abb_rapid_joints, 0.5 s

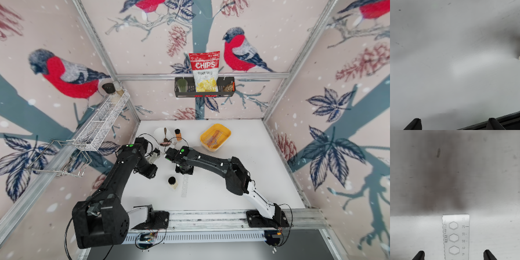R joints 62 141 127 -72 6 69, 248 122 51, 11 2 -99, -13 -99 -3, 50. L joints 4 75 58 -72 0 29, 206 321 127, -1 0 -100, -42 -91 0, 54. Camera -52 62 798, 65 0 -76, -1 -100 -1
T_ROB_R: MoveAbsJ [62.2,141.3,127.2,-71.9,6.3,69.3], vmax, fine, tool0;
T_ROB_R: g_MoveTo 50.0;
T_ROB_L: MoveAbsJ [4.4,75.4,57.6,-72.1,-0.1,29.1], vmax, fine, tool0;
T_ROB_L: g_MoveTo 54.3;

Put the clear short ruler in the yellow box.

T_ROB_R: MoveAbsJ [62.0,143.3,131.6,-76.7,2.7,67.8], vmax, fine, tool0;
T_ROB_L: g_MoveTo 54.5;
